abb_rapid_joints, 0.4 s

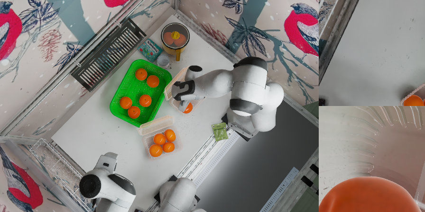R joints 49 15 -24 -156 72 141 -10, 274 -136 50, -28 44 -85, 15 -86 -49, 70. L joints 12 -46 4 -143 2 97 34, 299 396 452, 0 0 -100, 42 -91 1, 0. Camera 211 190 1523, 12 -14 -98, -74 -67 1
T_ROB_R: MoveAbsJ [49.5,14.7,-23.8,-156.5,71.9,140.7,-10.3], vmax, fine, tool0;
T_ROB_R: g_MoveTo 69.7;
T_ROB_L: MoveAbsJ [11.8,-45.8,3.7,-142.7,2.4,97.3,34.3], vmax, fine, tool0;
T_ROB_L: g_MoveTo 0.0;

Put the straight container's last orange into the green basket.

T_ROB_R: MoveAbsJ [49.8,3.5,-27.7,-160.1,57.9,140.8,1.1], vmax, fine, tool0;
T_ROB_R: g_MoveTo 65.6;
